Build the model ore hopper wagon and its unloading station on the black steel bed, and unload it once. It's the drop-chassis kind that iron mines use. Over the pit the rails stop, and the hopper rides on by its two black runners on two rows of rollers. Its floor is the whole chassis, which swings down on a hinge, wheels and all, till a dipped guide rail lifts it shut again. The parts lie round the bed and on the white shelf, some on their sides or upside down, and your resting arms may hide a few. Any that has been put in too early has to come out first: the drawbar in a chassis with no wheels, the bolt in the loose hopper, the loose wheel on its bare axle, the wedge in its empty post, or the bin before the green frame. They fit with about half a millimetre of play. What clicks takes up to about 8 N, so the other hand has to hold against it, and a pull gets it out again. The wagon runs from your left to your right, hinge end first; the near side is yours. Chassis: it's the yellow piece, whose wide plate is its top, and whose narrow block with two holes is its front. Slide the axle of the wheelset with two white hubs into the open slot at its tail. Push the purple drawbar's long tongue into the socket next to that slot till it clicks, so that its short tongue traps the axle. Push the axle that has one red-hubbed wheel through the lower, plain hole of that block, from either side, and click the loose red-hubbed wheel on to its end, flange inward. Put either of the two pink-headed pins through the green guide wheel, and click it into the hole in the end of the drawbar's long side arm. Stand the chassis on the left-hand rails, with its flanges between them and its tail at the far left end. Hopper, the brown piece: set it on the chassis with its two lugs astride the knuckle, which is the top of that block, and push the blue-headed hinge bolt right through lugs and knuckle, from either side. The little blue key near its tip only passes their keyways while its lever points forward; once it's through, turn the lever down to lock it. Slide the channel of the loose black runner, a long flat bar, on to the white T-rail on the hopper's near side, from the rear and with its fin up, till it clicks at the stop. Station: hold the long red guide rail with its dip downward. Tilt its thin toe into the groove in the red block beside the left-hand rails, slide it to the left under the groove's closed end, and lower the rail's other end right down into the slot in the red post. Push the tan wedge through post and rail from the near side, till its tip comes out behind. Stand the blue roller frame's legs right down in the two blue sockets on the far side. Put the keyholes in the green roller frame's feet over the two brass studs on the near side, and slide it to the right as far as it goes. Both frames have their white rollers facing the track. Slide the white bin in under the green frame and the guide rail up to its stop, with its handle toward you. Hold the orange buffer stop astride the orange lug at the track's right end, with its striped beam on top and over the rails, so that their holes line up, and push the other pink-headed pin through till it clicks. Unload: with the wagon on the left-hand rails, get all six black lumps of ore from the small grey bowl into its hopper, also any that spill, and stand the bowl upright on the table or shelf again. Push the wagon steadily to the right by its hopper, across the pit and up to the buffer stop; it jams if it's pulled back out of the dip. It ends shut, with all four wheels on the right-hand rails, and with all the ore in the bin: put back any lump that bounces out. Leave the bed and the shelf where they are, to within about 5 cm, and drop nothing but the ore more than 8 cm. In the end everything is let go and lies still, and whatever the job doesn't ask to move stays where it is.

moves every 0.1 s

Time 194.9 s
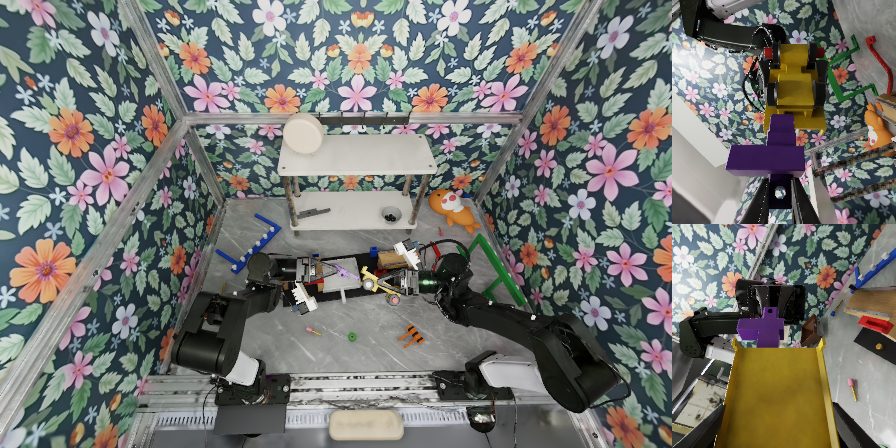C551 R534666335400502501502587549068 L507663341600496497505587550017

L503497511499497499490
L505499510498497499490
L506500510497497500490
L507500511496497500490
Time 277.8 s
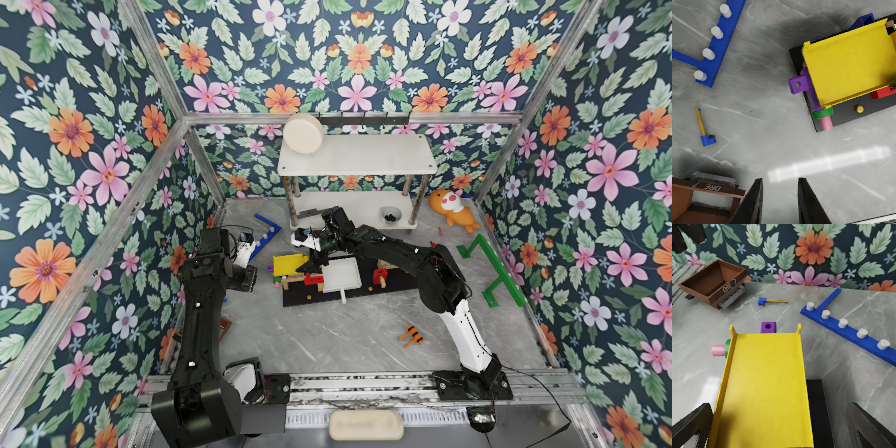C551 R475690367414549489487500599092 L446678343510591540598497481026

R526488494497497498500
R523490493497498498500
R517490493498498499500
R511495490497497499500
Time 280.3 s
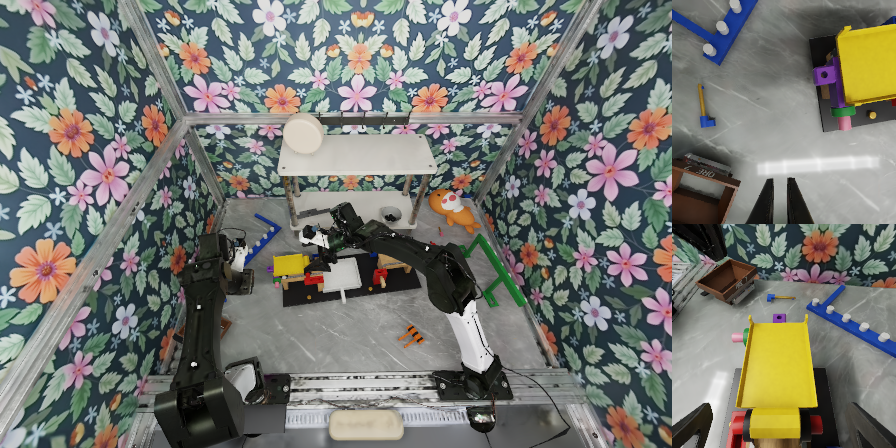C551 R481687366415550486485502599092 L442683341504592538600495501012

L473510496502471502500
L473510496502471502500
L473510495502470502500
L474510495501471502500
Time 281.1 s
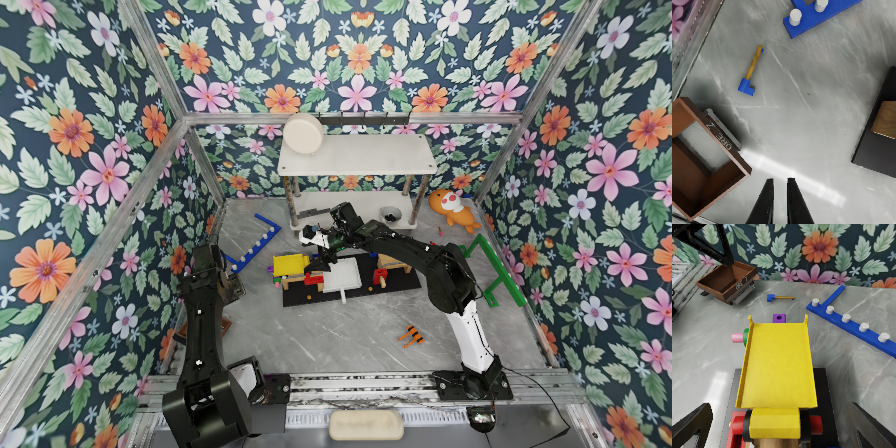C551 R481687366415550486485502599092 L429691337487593533586494551012

L476513492500473502500
R500502500 L476515492499474501500
R500502500 L476515491499474501500
L476515491499474501500
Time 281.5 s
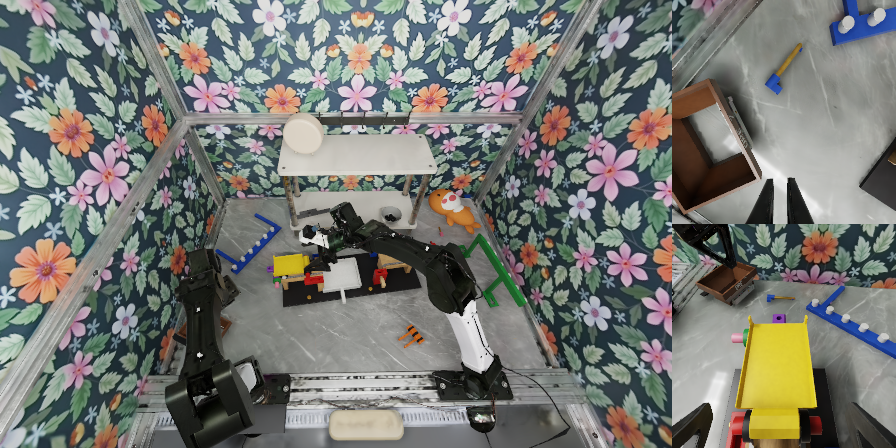C551 R481687366415550486485502599092 L423695335481594527571494570012

R500502500 L477515491499474502500
R500502500 L483511493499481502500
R500502500 L484510493499482503500
R500502500 L484509493499483503500
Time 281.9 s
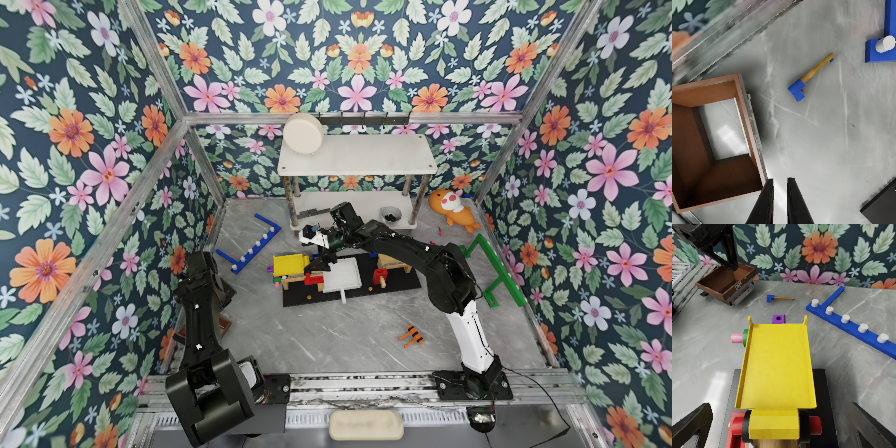C551 R481687366415550486485502599092 L419698333477595523556494582012

R500502500 L484510493498483502500
R500502500 L487508493498487502500
R500502500 L490507493498490502500
R500502500 L492507492497492502500
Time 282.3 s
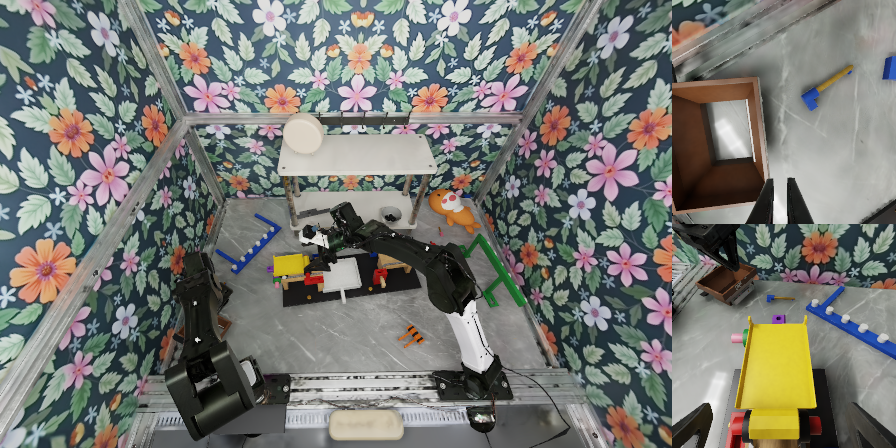C551 R481687366415550486485502599092 L416700332476595520547494588012

R500502500 L492509491496493501500
R501502500 L493511490495493501500
R501502500 L493511489495493501500
R500502500 L495508491496495501500
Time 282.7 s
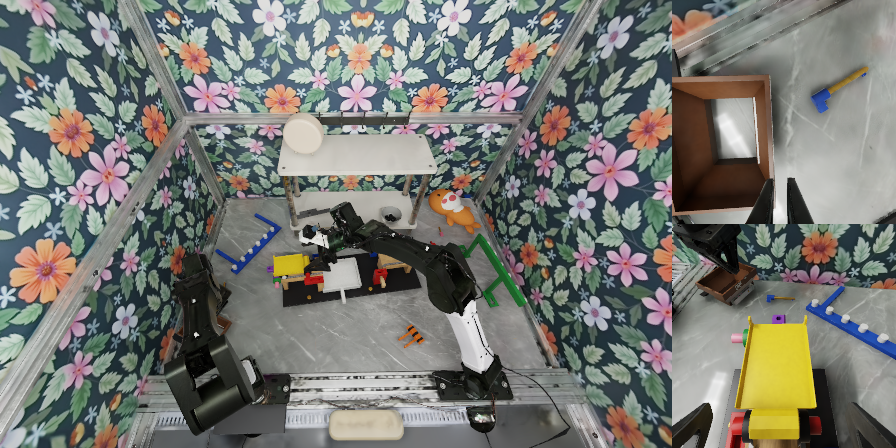C551 R481687366415550486485502599092 L415703331476596516542495591012

R500502500 L495505493497496502500
R500502500 L496503494498497502500
R501502500 L496503494498498502500
R500502500 L496503494497498502500
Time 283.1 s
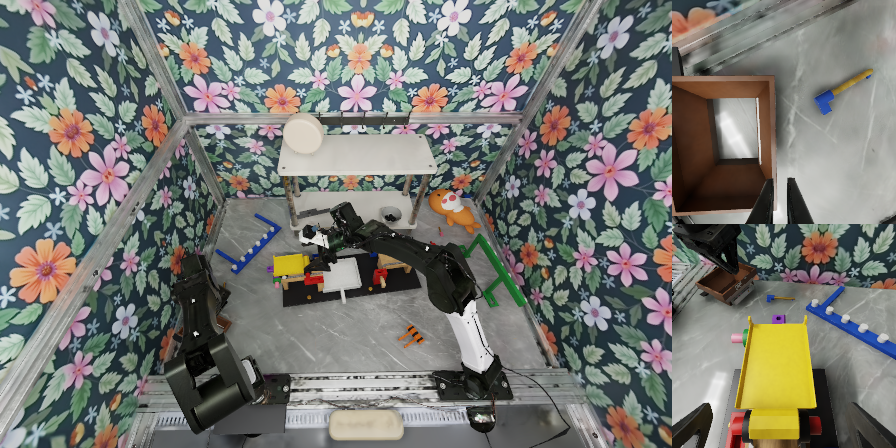C551 R481687366415550486485502599092 L415703331476596516541495591012

R500502500 L497503494497498502500
L497502495498499502500
R501502500 L498502496
R501502500 L499501498
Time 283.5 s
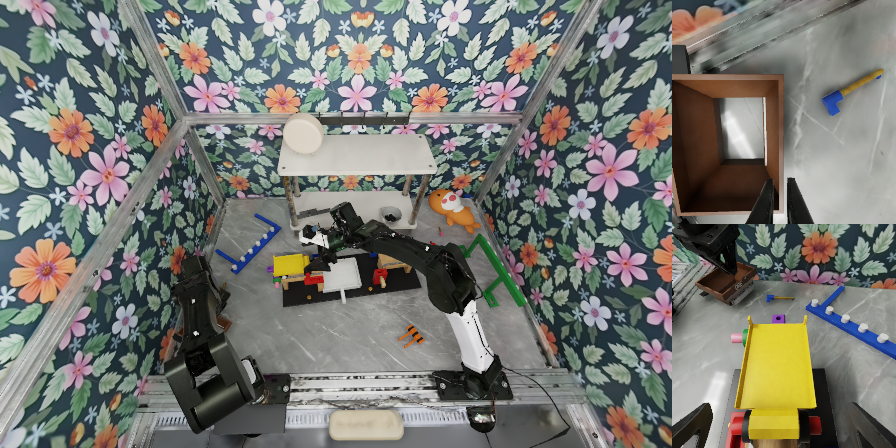C551 R481687366415550486485502599092 L415704329475596513540497592012

R500502500
hold
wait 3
L499501501
L498503502500500501500
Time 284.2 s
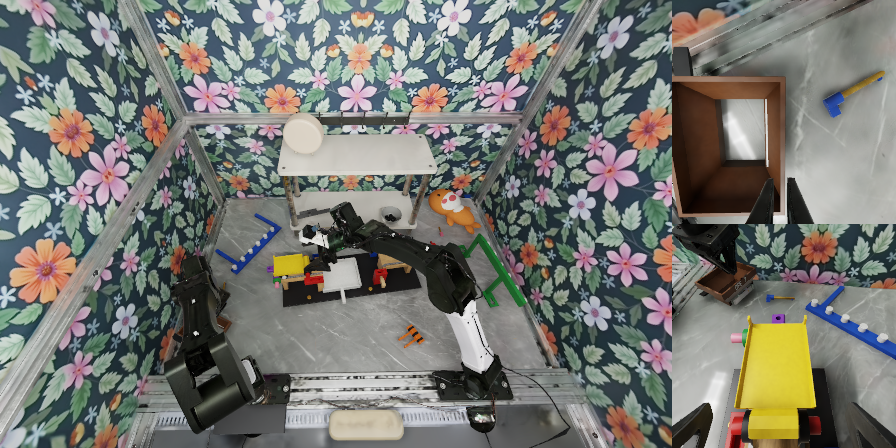C551 R481687366415550486485502599092 L414704329474596513540498592012

L498505502
L498507502
L498508502
L498508502
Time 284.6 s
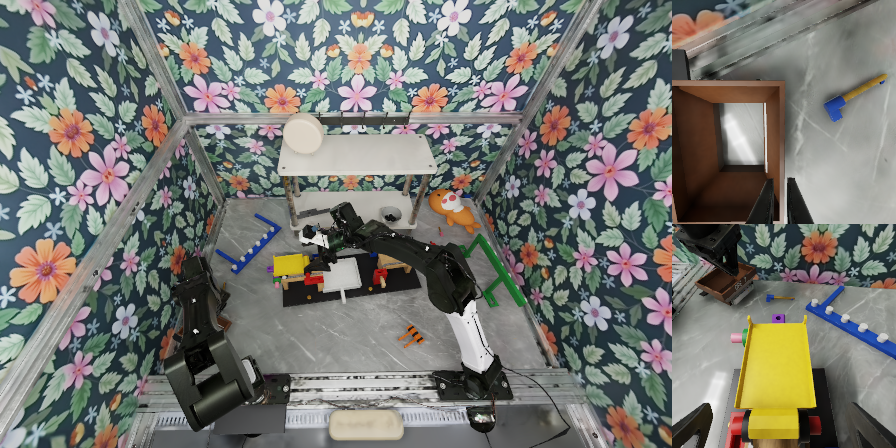C551 R481687366415550486485502599092 L413705330474596513540498592012

L498508502
L498508502500500501500
L498508502
L498507502
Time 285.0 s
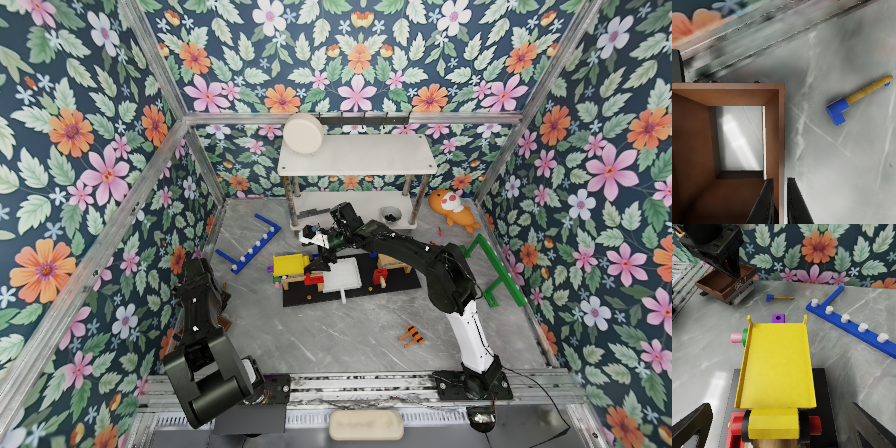C551 R481687366415550486485502599092 L413707330473595513539498592012

L498507502
L497507502
L498508502
L497508501
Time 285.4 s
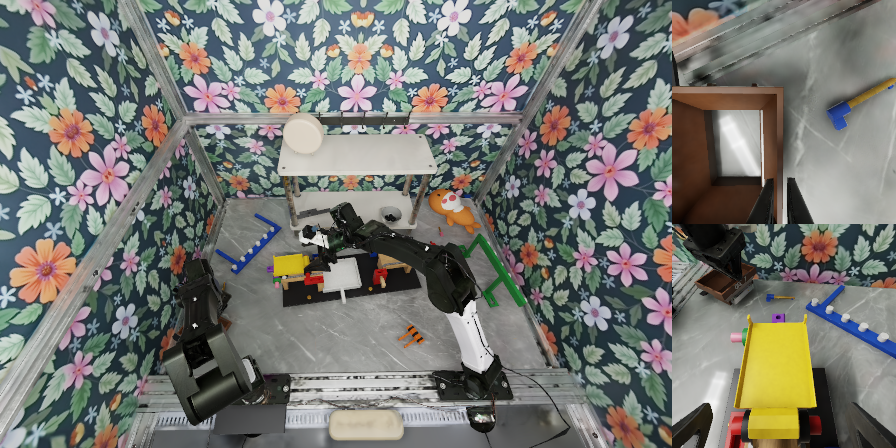C551 R481687366415550486485502599092 L413709331473595514539498592011

L498508501
L497508501
L498508501
L498508501
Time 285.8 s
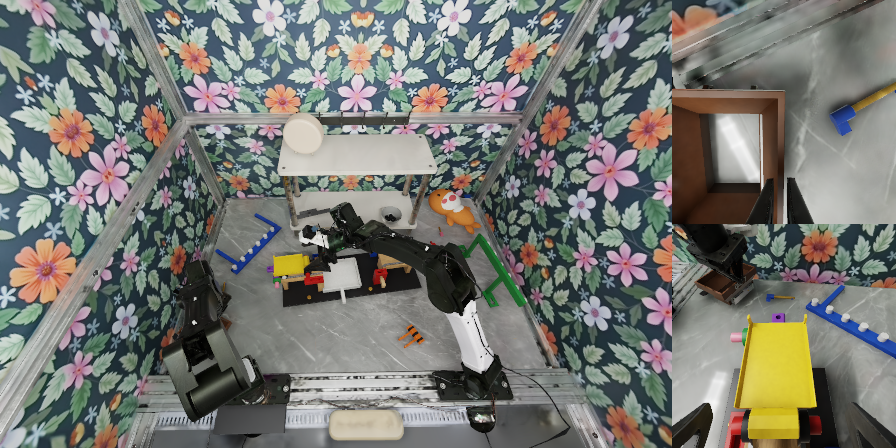C551 R481687366415550486485502599092 L412711331473595514539498592011

L498506501
L499504501
L499503501
L500502500
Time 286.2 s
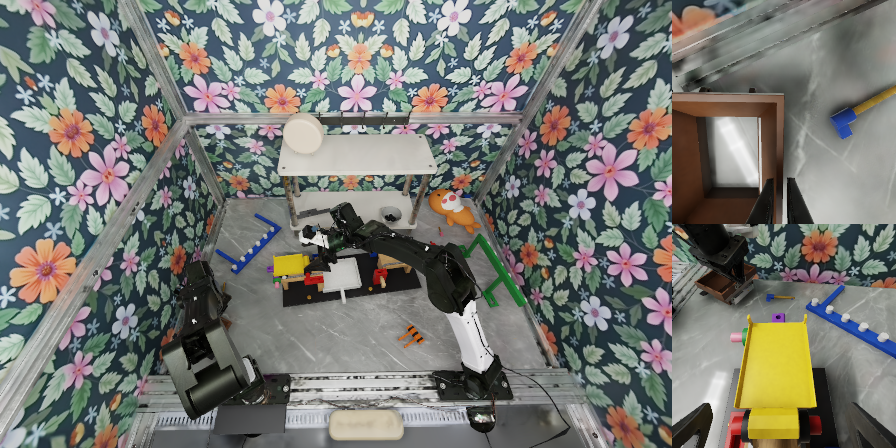C551 R481687366415550486485502599092 L412712331472595514539498592011

L500502499
L500502499
L500502499
L501502499
hold
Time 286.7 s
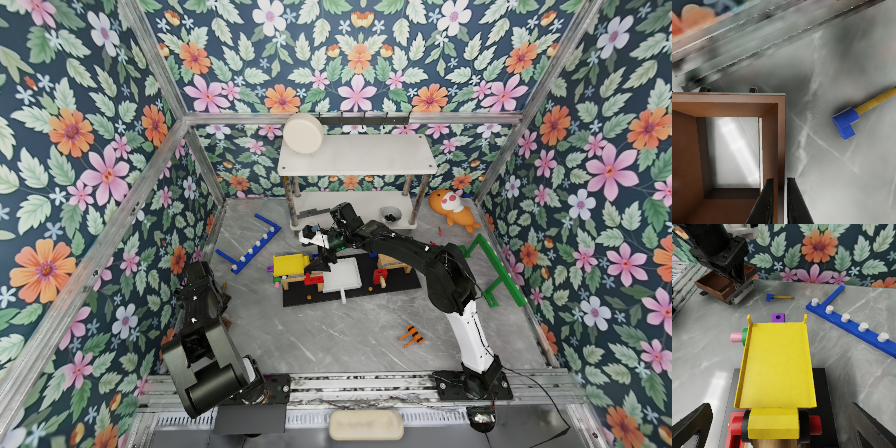C551 R481687366415550486485502599092 L412713331473595513539498592011

hold
hold
hold
L500500501500500500488
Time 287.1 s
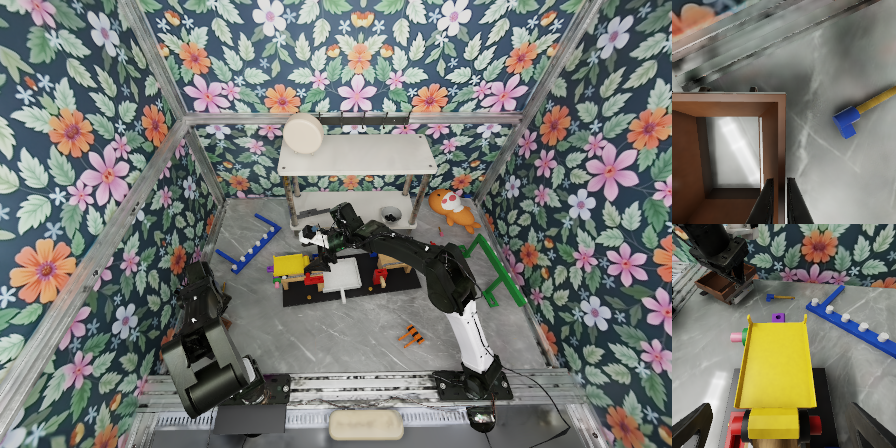C551 R481687366415550486485502599092 L412713331473595513539499592008

L500500501500500500488
hold
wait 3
R510500496496500498500 L500498501
R520501492491500496500 L500496500
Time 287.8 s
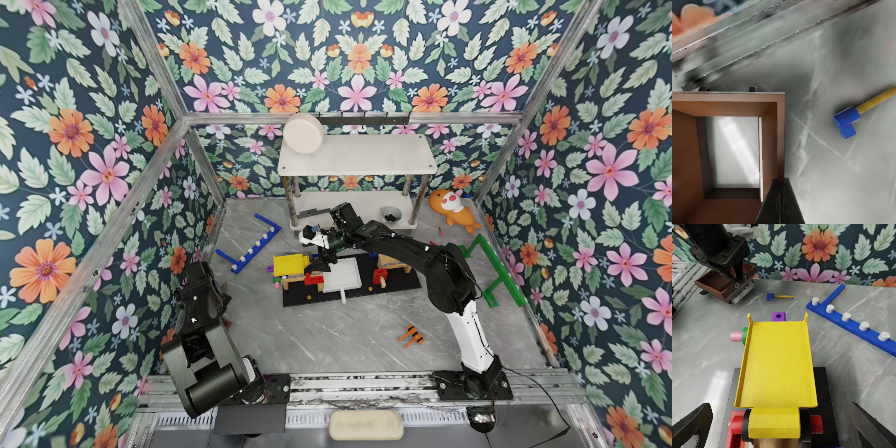C551 R482688366415551485485503599092 L412713331473595513539499592004

R525496489485502493460 L500493500
R529486488480505492460 L501492500
R528474486477506493460 L501489499
R526464484476507494460 L501487499499500499497
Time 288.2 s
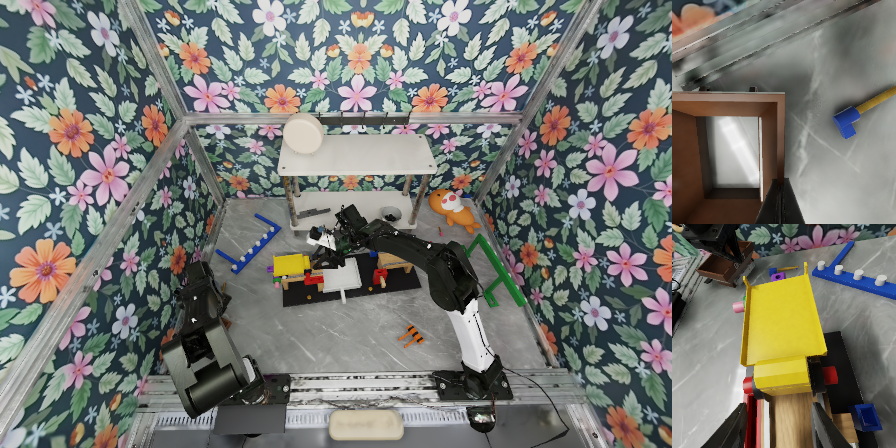C551 R490694365421558481493523597035 L412713330473595513539499592004

R525457483477507495468 L502485497498499499497
R524454483477508495487 L503483495498499499497
R524455483477508496500 L504480495498499500497
R523458483477508496500 L505477495497498501497
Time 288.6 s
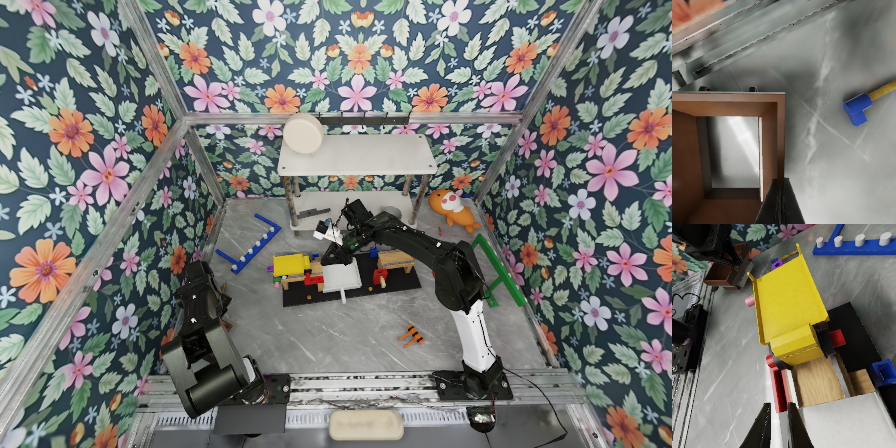C551 R496689362424560476506544590012 L413711328476597508539503592004

R523462484478508496500 L515470501497502504497
R522464484479508497500 L524465506497504506497
R516466486485506499500 L520469505499503506497
R515467485486505500500 L520469505500503507497
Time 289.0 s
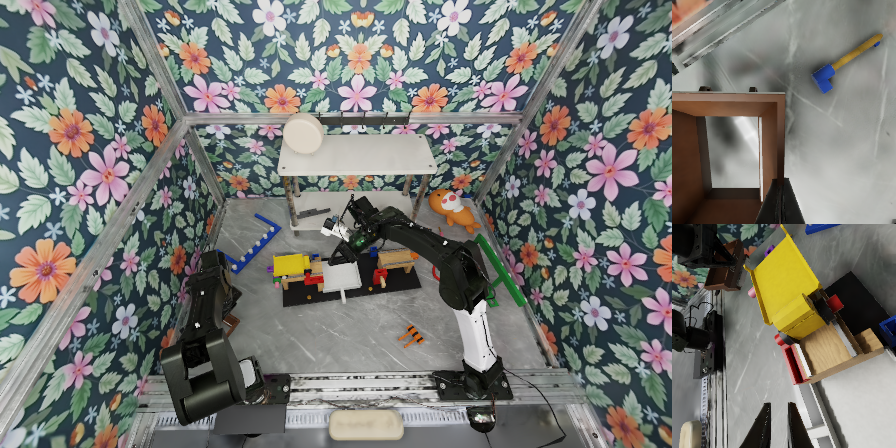C551 R502687361426561472518559579012 L421705331475596508547505588004

R515468485486505499500 L521469504500504507497
R514471485487504500500 L521470505501505508497
R516472485485505499500 L523468506503506507497
R517472484484506499500 L524467505504506508497
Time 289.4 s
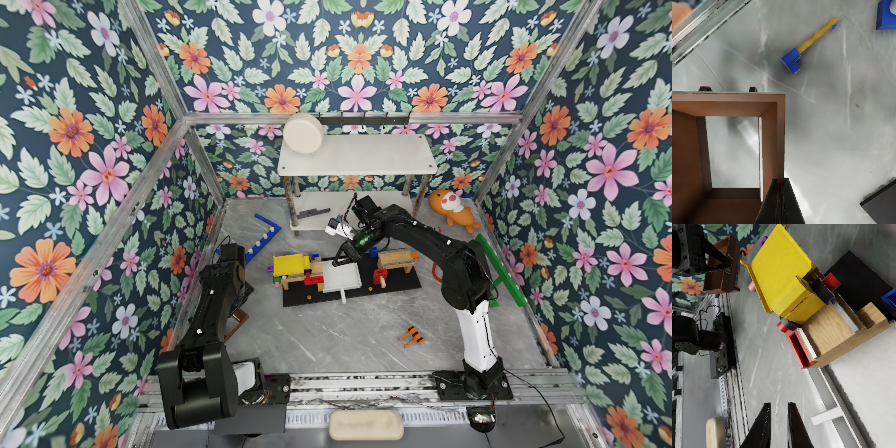C551 R505686360428561469527567569012 L431700334472595511556508582004

R515472484486505499500 L520469502503505508497
R516472483485505499500 L523468501504506508497
R517474481483506498500 L524466498505507508497
R515475482485505499500 L518469497504505507497
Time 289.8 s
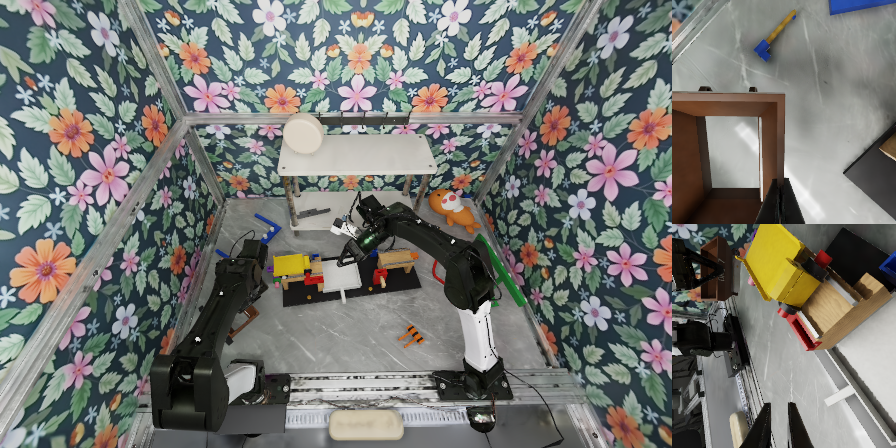C551 R509685358428561466535573558012 L441694336469594517566509574004

R516476482484506499500 L521467495506506507497
R517476482483506498500 L521466493506507507497
R514477483486505499500 L517469492506506507497
R514479485486506499500 L518467492508507506497
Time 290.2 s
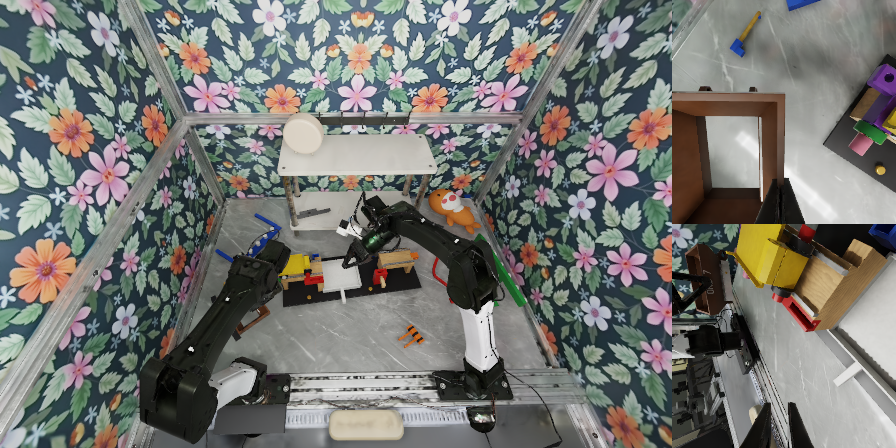C551 R513684357429560463543578546012 L451687335469592524575508566004

R513480485486507500500 L518465490508507506497
R511480486488505501500 L514469490507505505497
R511484487487506501500 L518469491509507503497
R511487488487506501500 L520470491510509501497
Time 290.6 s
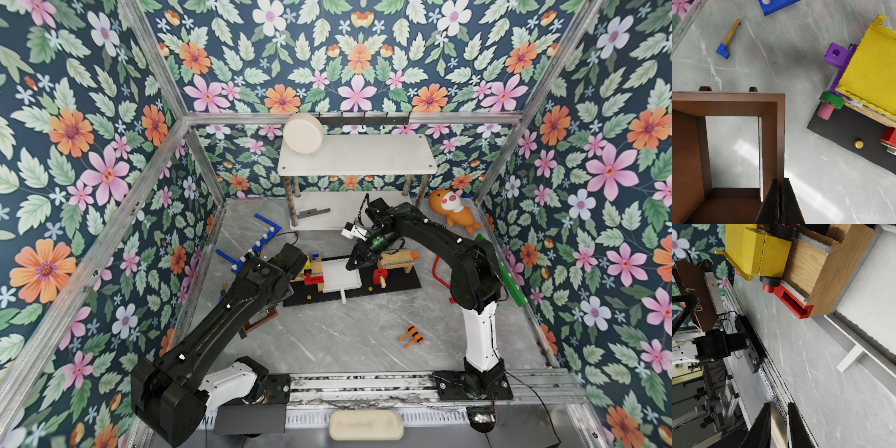C551 R516686355429559461549581534012 L461682333471590532582506556004

R511489487487505500500 L519471492509509501497
R511494489487506500500 L523474492509511498497
R512499488485507500500 L526478490508513497497
R510497488488506501500 L517483492506509498497
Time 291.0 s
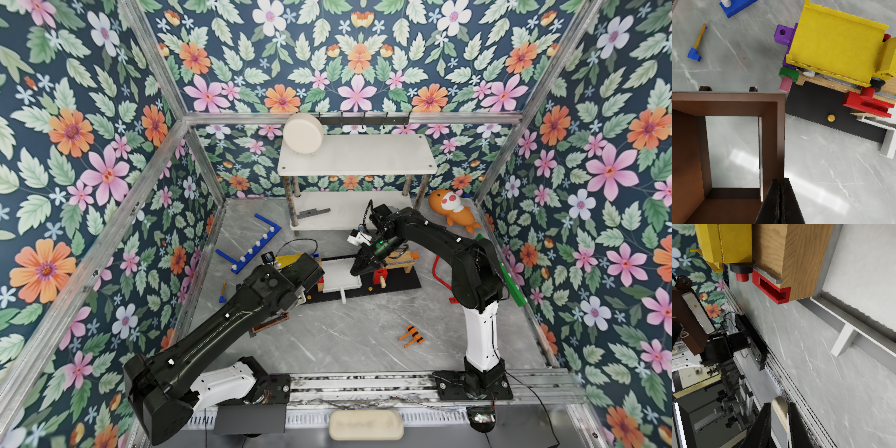C551 R520691353430558459555581519012 L471678330480589541591501541004

R511500488487506500500 L521490495504510495497
R511503487487506500500 L525496498503511492497
R514506483485506499500 L536503498501515488497
R515507482485506498500 L543509497500519486497
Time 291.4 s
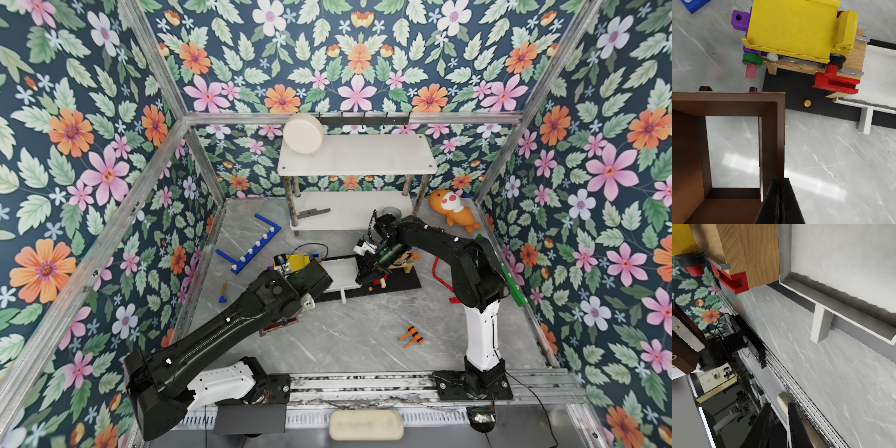C551 R524699350430556456561579505012 L480679329491590544595495530004

R509496488490504500500 L543513496499520485497
R503488492494503503500 L545512496499522485497
R499483495497501504500 L547508496500522484497
R499482495498501504500 L548506496501523483497
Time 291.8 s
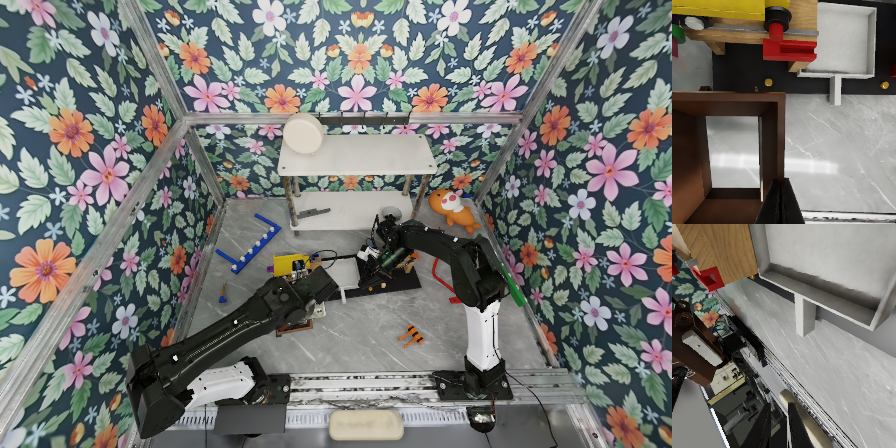C551 R526702349430556455563578499012 L491685327509591540598485512004

R500482495498500504500 L548504494501524483497
R500482495498500504500 L547502493502524482497
R500483495498500504500 L548498492503524482497
R500486496499500503500 L548496491504524481497
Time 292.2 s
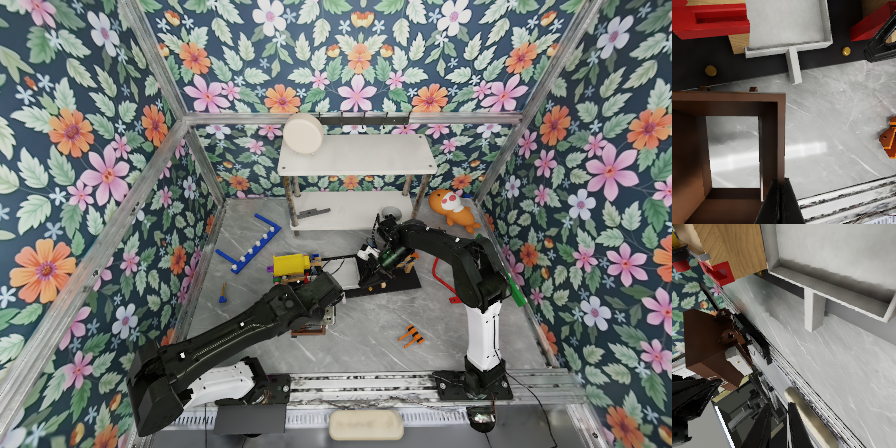C551 R526699348429553454561579497012 L502690324528590534596473492004

R500491497 L548493490505525481497
R500497498 L546491490505524481497
L537488493505519484497
R501502500 L534486494505517484497
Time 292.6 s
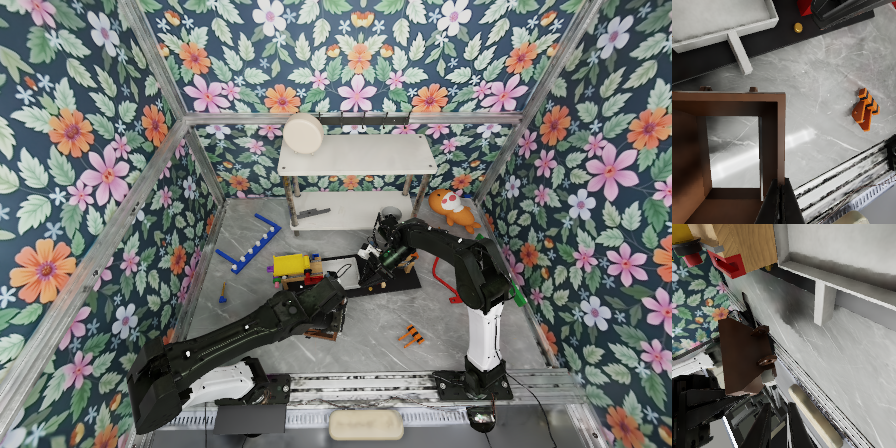C551 R526696347428552454560580497012 L511692320544586527589463474004

R501502501 L532486493506516485497
R500502501 L531487492505516485497
R500502501 L526486494505513487497
R500502501 L524484496505511487497
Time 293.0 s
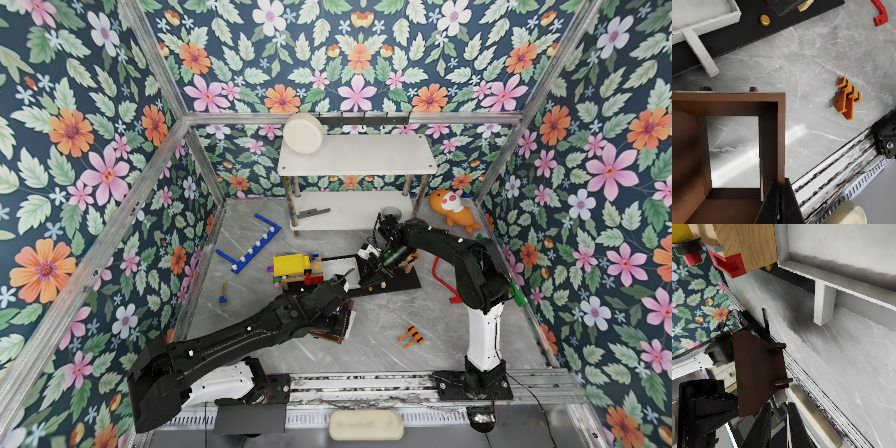C551 R526696347428552454560580497012 L516692318552582523583458464004

R500502501 L523484497505510488497
R500502501 L522484495505511488497
L522484495505511488497
R500502501 L522484495505510488497
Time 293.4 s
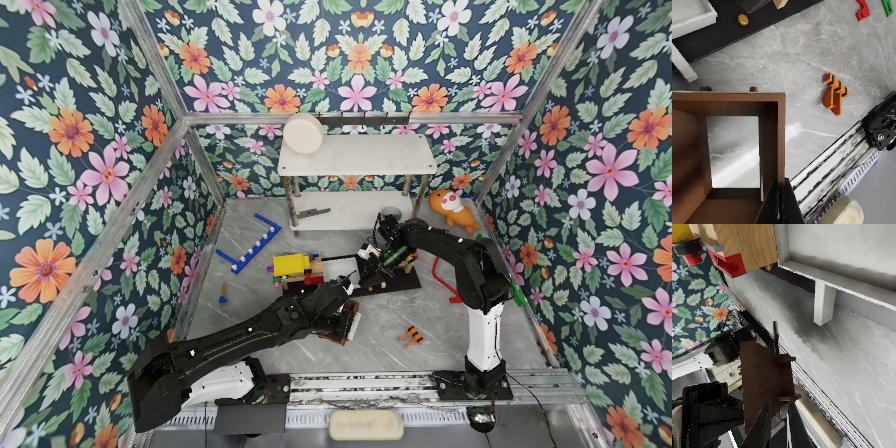C551 R526696347428552454560580497012 L519692317557579521578454458004

L522484495505510488497
L519483497505509489497
L517483499505507490497
L514484500504505491497
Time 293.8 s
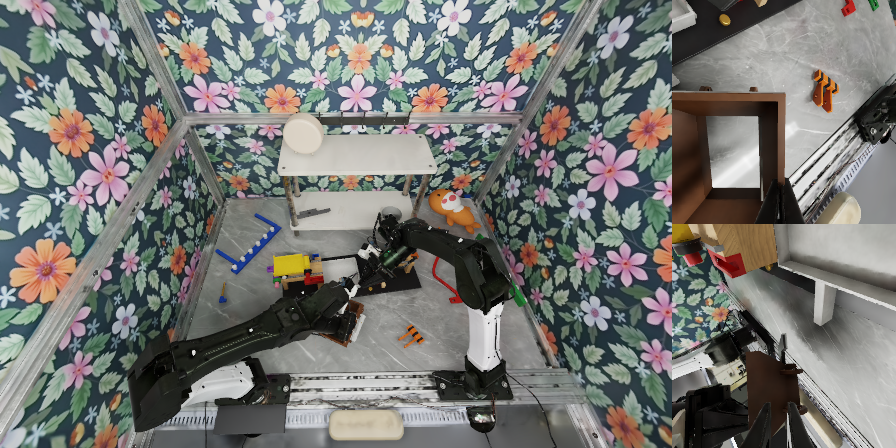C551 R526696347428552454560580497012 L521692316561577519575453453004

L513485500504504492497
L512485500503504492497
L512485500503504492497
L511486500503503493497
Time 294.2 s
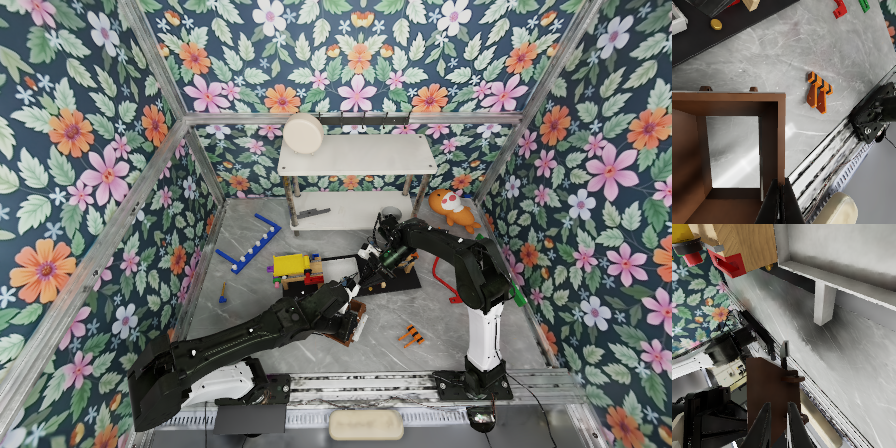C551 R526696347428552454560580497012 L522690316563575518572451451004

L508489501503502495497
L505492501502501496497
L502494501
L501495501
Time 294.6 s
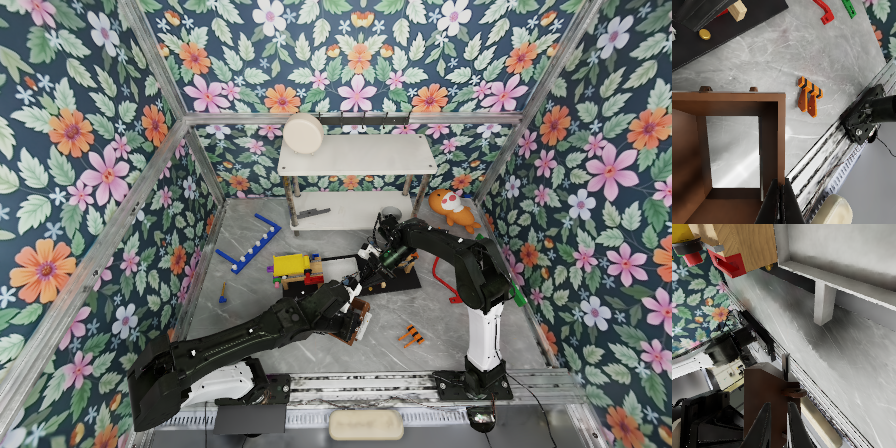C551 R526696347428552454560580497012 L524689316566572518570449449004

L499497500
hold
hold
hold
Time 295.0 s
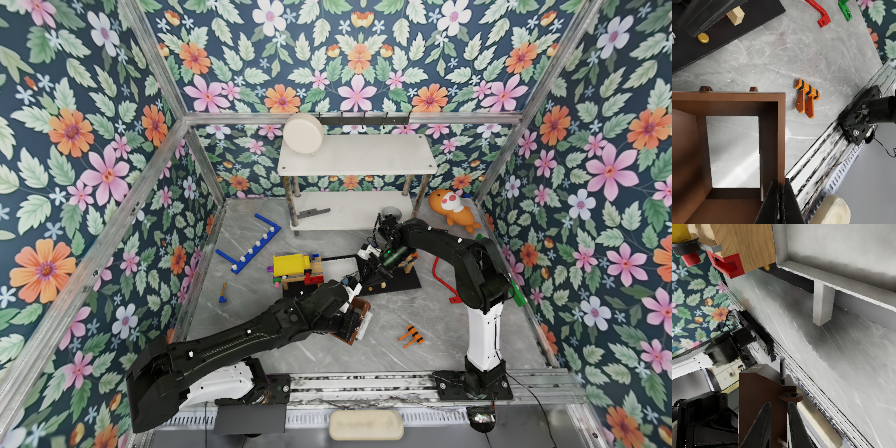C551 R526697348428552454560580497012 L524688316567572519569449449004

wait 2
R497502498
R494504496500499501500
R492506495499498501500
R493507494497499501500
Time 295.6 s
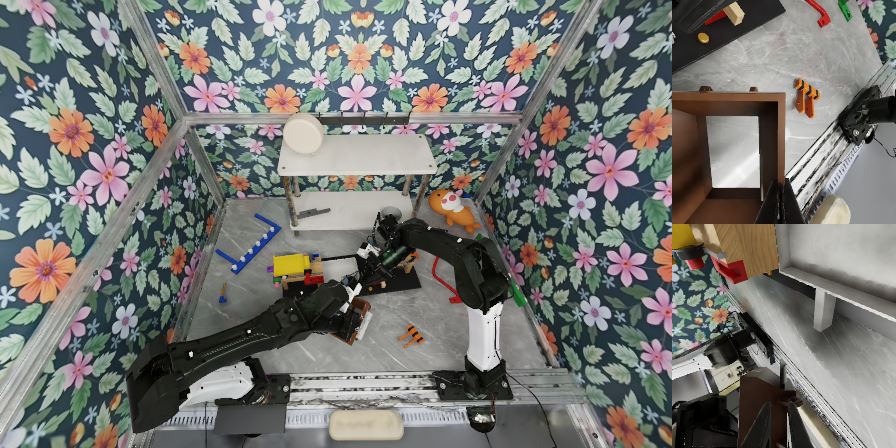C551 R525698348428552455559581499012 L524688316567572519569449449004

R491508492496498501500
R490506491497498501500
R489505491497499502500
R489504491497499502500
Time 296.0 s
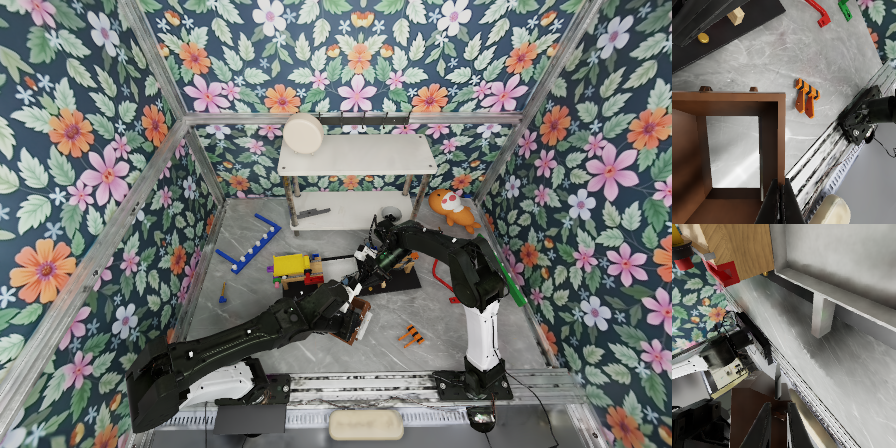C551 R523700348428552454559581500012 L524688316567572519569449449004

R489504492496499503500
R489506491495500503500
R488506490495500503500
R487505490496500503500
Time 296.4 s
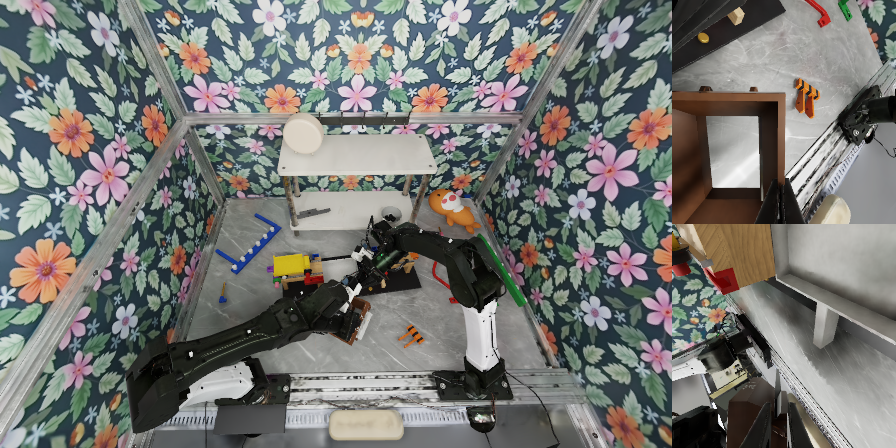C551 R521702348428552454558581501012 L524688316567572519569449449004

R488504489496500502500
R488505489496500502500
R492504489495500502500
R494503487494500501500
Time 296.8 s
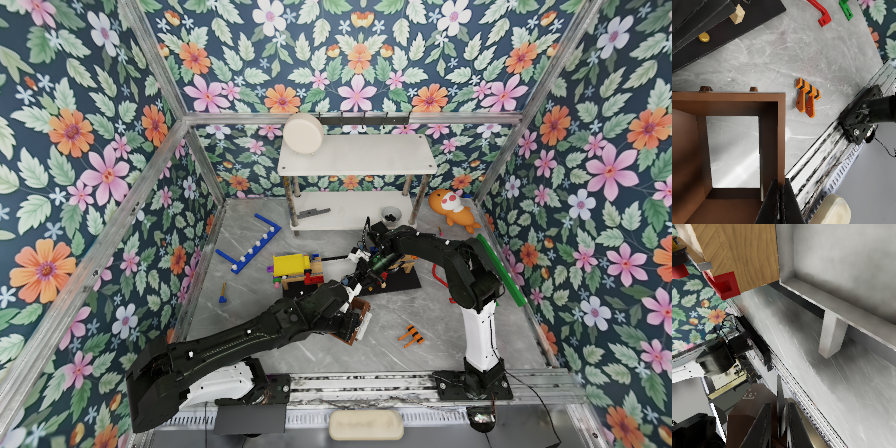C551 R518703347428552454557582501012 L524688316567572519569449449004

R496503485493500501500
R496504483493499500500
R496502484493499500500
R496500487494499501500
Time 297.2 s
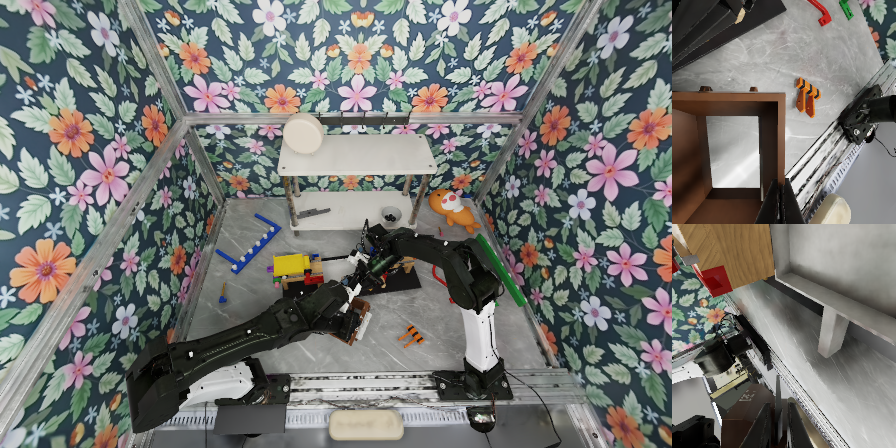C551 R518704345428552453558581500012 L524688315567572519569449449004

R498500489495500501500
R498500490495500501500
R498500490495500501500
R498499490495499501500
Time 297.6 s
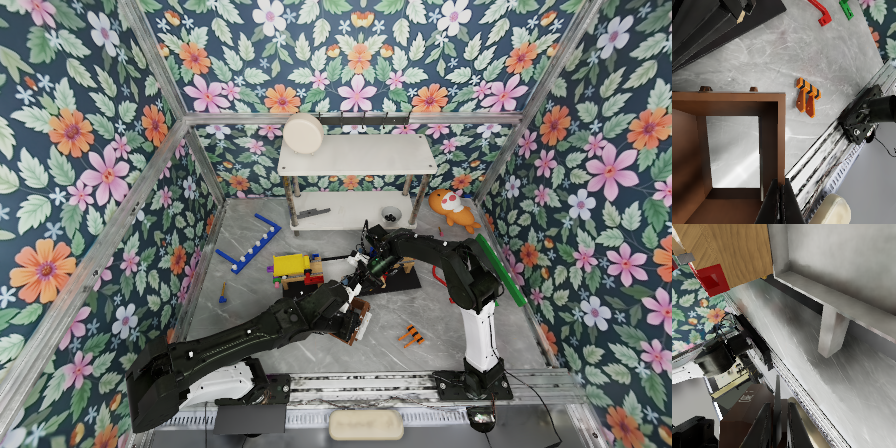C551 R517704345428551453558581499012 L524688316567572519569449449004

R499498491496499501500
R499498493497500501500
R500499495
R500499498
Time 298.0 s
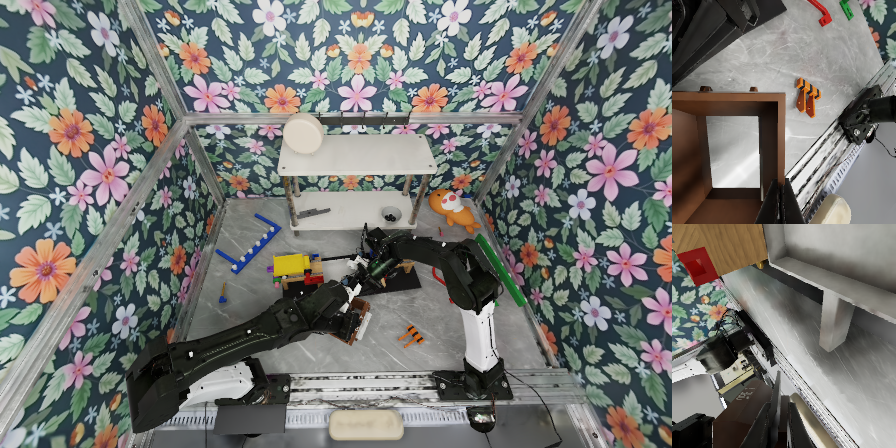C551 R517705342428549450558581495012 L524688316567572519569449449004

R499496501
R499496502
R499497502
R499497502
R499497502
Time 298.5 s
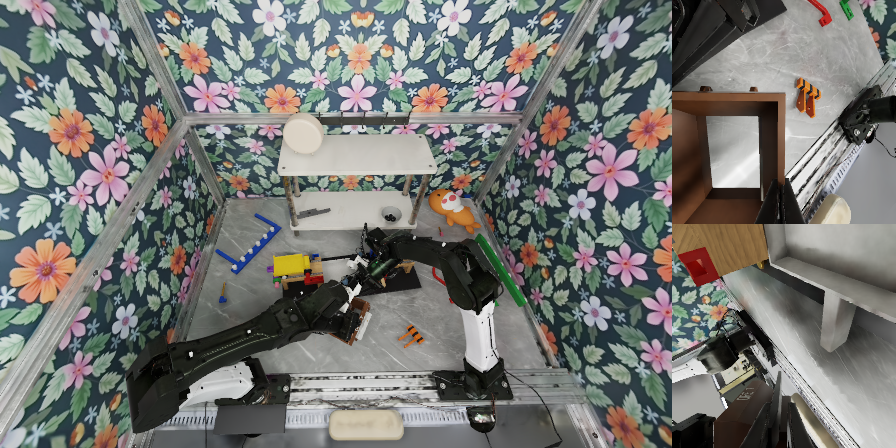C551 R517705342428549450558581495012 L524688316567572519569449449004

R500497501
R500497501
R500497501
R500497501
R500497501501500501488
R500497501501500501488
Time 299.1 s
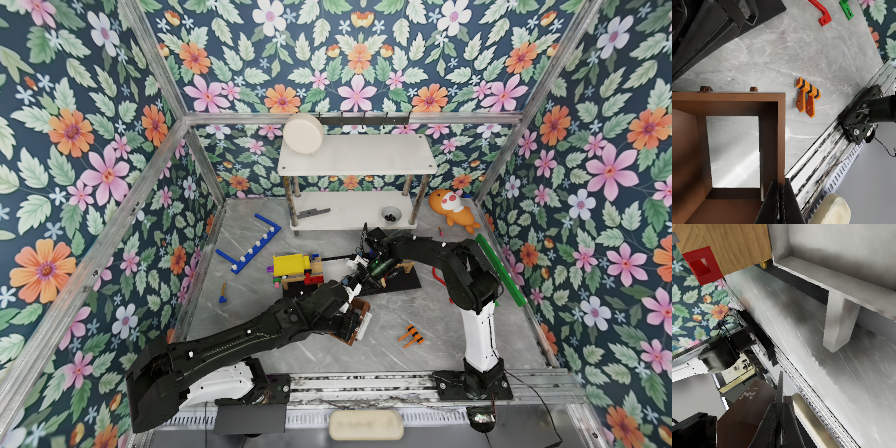C551 R517704342428548450557582496005 L524688315567572519569449449004

R501499501
R501500501
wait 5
L497505498498500503523
L493509495497501505523
